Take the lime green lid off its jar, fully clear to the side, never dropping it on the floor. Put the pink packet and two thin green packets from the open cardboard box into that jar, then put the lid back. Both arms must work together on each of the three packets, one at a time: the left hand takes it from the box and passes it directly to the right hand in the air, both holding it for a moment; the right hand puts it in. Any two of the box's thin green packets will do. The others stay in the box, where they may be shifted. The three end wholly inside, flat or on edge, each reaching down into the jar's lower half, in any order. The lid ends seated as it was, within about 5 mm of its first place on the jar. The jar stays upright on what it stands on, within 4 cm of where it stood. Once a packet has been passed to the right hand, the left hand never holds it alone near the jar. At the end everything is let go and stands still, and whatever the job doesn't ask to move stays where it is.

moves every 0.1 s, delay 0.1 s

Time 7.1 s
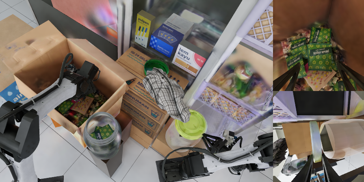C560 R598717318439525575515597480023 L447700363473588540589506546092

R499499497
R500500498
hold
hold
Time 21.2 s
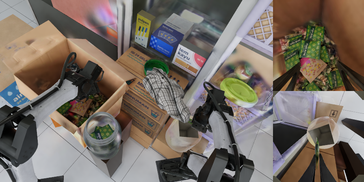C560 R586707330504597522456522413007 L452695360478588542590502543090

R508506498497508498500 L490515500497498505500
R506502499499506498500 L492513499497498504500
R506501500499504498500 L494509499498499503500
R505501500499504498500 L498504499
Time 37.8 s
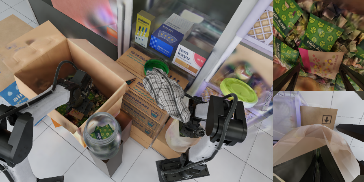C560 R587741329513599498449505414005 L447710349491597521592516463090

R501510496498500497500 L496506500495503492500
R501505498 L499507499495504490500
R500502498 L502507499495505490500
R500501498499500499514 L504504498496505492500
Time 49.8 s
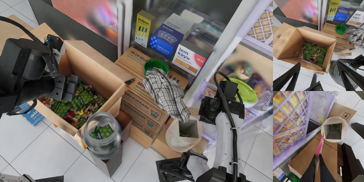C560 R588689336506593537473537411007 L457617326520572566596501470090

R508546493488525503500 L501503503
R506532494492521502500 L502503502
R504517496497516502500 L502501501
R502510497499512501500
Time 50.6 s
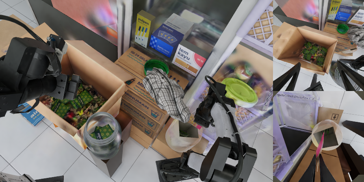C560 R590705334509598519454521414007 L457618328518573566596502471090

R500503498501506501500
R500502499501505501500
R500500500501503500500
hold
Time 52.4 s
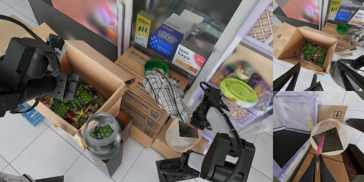C560 R590715336511597523450525417007 L457618328518573566596502471090

R498543495496501502500
R497544494496501502500
R496544493496501502500
R496542493496501502500
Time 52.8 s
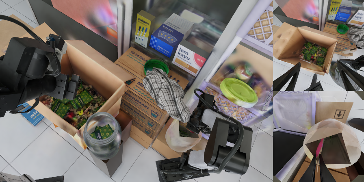C560 R590728336511597523450525417007 L457618328518573566596502471090

R496540492496500502500
R496534492496500501500
R496529492495500501500
R495523490495500502500
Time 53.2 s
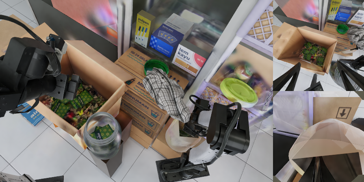C560 R589739336511597523450525417007 L457618328518573566596502471090

R498515494497501501500
R498509495
R498507496497501501500
R499505496497501501514
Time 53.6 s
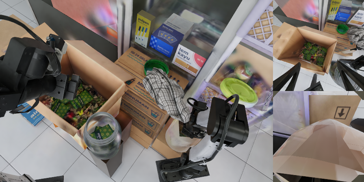C560 R589743335510597521450524417007 L457618328518573566596502471090

R499504497498501501512
R500503497498501501507
R500503497
R500498498
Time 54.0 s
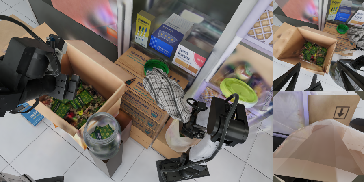C560 R588744335510597520450523417019 L457618328518573566596502471090

R500491499
R502476502
R504461509504500499500
R507446514506500499500
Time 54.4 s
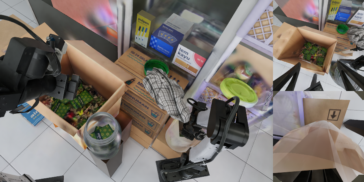C560 R587741331508599514449516415019 L457618328518573566596502471090

R508437518507500498500
R511430517511499497500
R513428515514499496500
R518426509519497494510
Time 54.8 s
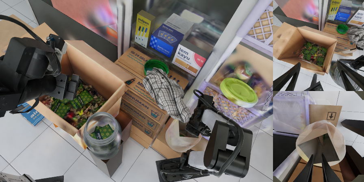C560 R588723331509598516448518416019 L457618328518573566596502471090

R521425506523496493510
R523423501527494491514
R524421498529492490509
R522419496529491488513
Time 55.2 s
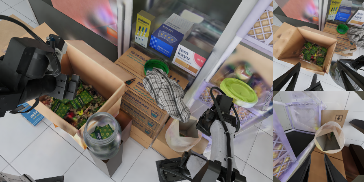C560 R596701329518591536448540425034 L457618328518573566596502471091

R518418495529489486509
R516418498529488484508
R515417501529487482505
R512425507525486483500
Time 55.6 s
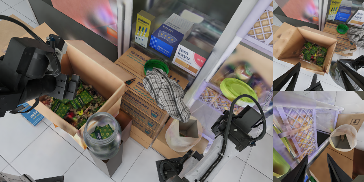C560 R606677324532574560454567442048 L457618328518573566596502471091

R509431511523485484500
R505445514519486487500
R504457514514487490500
R499471511509489493500
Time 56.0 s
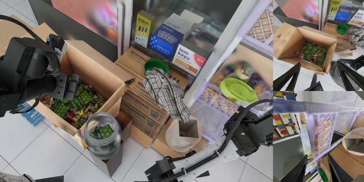C560 R612661325536556575466582455049 L457618328518573566596502471091

R497478508506492494500
R496481505505494494500
R497481504504495494500
R498482503504496494500
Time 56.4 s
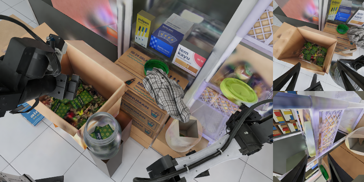C560 R612659327532553578468584456049 L457618328518573566596502471091

R499482503504496494500
R499486502503497495500
R498491501502498496500
R499496500
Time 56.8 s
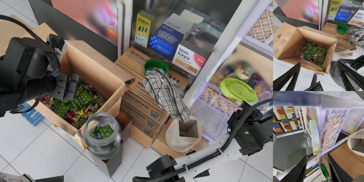C560 R612656327532550581473586458049 L457618328518573566596502471091

R499497500
hold
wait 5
R502503502
R504505504
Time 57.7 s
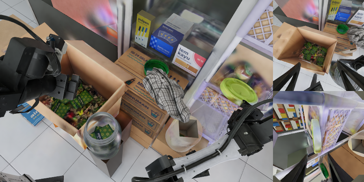C560 R612654327533548581476588458049 L457618328518573566596502471091

R505511509
R506519513498501504500
R507527514497502507500
R509534513496503509500
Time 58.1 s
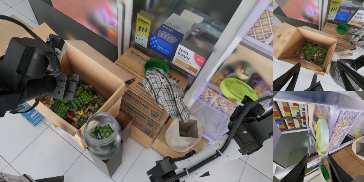C560 R613652331534543583482590461049 L457618328518573566596502471091

R507532509496503509500
R505528505496503508500
R502523502496503507500
R501521500497502506500
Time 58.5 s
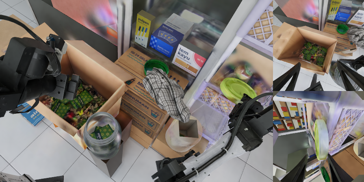C560 R615655335533545583480589460049 L457618328518573566596502471091

R500521499497502506500
R500521499497502506500
R500520499497502506500
R500515500498501504500
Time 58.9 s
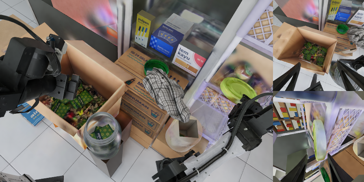C560 R615657335533546582477589459049 L457618328518573566596502471091

R500509500498500503500
R500505500
R499502500500500500495
R499500500500500500495
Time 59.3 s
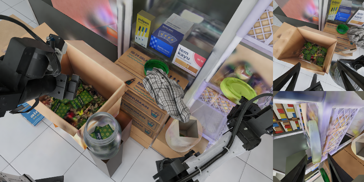C560 R616660335532549581474587458049 L457618328518573566596502471091

R499500500500500500490
R500499500500500499490
R499498500500500499490
R500499500500500500490
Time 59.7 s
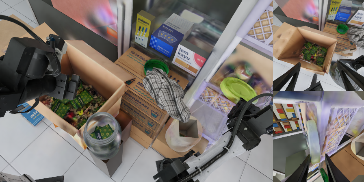C560 R615661335532549581474587458035 L457618328518573566596502471091

R500499500500500500490
R500499500500500500490
R500499500500500500490
R500499500500500500490
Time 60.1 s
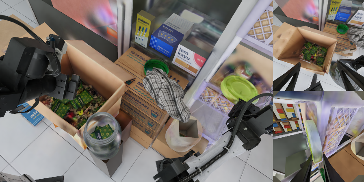C560 R615661335532549581474587458025 L457618328518573566596502471091

R500499500500500500495
R500499500500500499495
R500495500500500500495
R500491500500500500505
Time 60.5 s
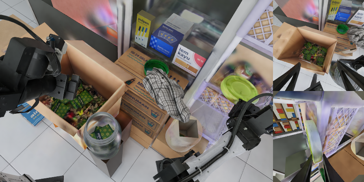C560 R615661335532549581474587458025 L457618328518573566596502471091

R500482500
R501475500
R502473501
R502474501502500497500
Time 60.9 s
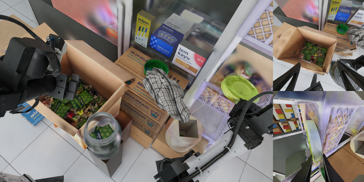C560 R615658334532551580472586457025 L457618328518573566596502471091

R502481501502500497500
R502486501
R502490501
R502490501
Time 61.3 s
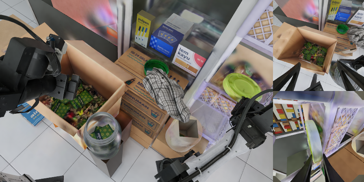C560 R615655334533550580473586457025 L457618328518573566596502471091

R502490501
R502490501
R502492501
R501495501
R501498500
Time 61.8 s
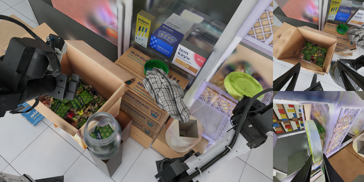C560 R615653334533549581474587458025 L457618328518573566596502471091

hold
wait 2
R495499496499499499500
R491499491498498498500
R480494480495497495500
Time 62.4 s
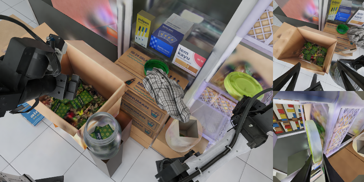C560 R615653334532550580473586457025 L457618328518573566596502471091

R471489471494496491500
R459481465493494486500
R452480464492492484500
R451490467489488485500
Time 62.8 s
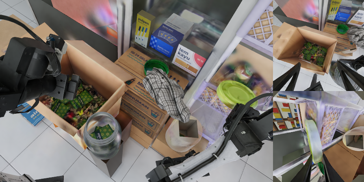C560 R603651323533557576475582449025 L457618328518573566596502471091

R454503471486485486500
R467523480485479490500
R478538488485473492500
R496550499489465496500
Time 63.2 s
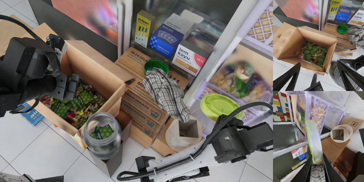C560 R588655312529568568482573434025 L457618328518573566596502471091

R506564504493460502500
R510570506499460508500
R509568507506460509500
R509563509515460507500
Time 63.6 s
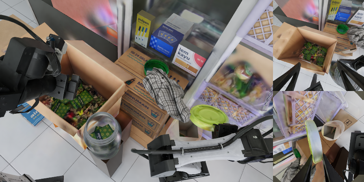C560 R591675311498575566499566425025 L457618328518573566596502471091

R507561509521462507500
R505561511526465505500
R504560512529468504500
R501556512529473502500
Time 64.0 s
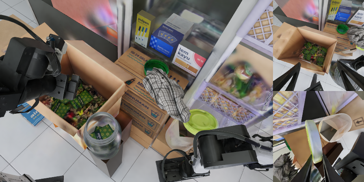C560 R597697313461561569514578438025 L457618328518573566596502471091

R499553512528478502500
R500543511523484498500
R502535510519489496500
R500523508513495495500
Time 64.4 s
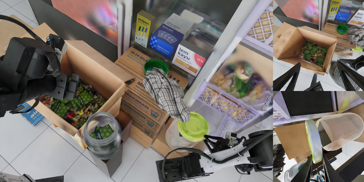C560 R598716315442542570518590461025 L457618328518573566596502471091

R498517506509498497500
R496509504506499499500
R495506504504500500500
R495502503504500500500
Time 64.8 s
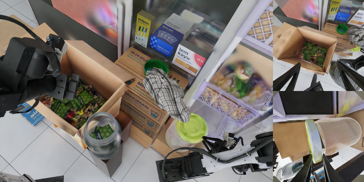C560 R599722315441539570523592468025 L457618328518573566596502471091

R495500503503501501500
R494499503503501502500
R494498503503501502500
R494498503503501502500
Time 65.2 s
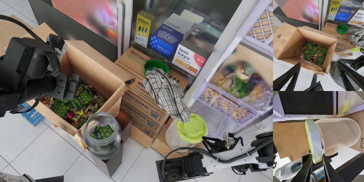C560 R599723316441540570524592469025 L457618328518573566596502471091

R494498503503501502500
R494498503
R494499502
R494499501
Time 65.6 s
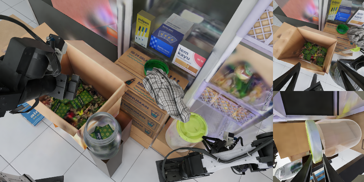C560 R599723316441538572524593471025 L457618328519573566596502471091

R495499500
R497500500
hold
hold
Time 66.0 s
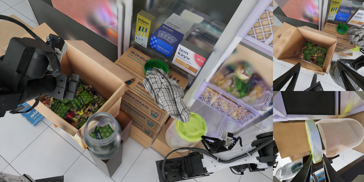C560 R598723316441537572523593471025 L457618328519573566596502471091

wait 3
R499500499
R498501500
R497503500
R497504501
R497505501
R497506501
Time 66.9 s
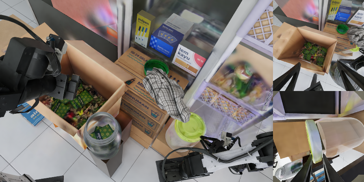C560 R597724317441537572523593471025 L457618328519573566596502471091

R499507501
R499507501
R500505501
R501503500
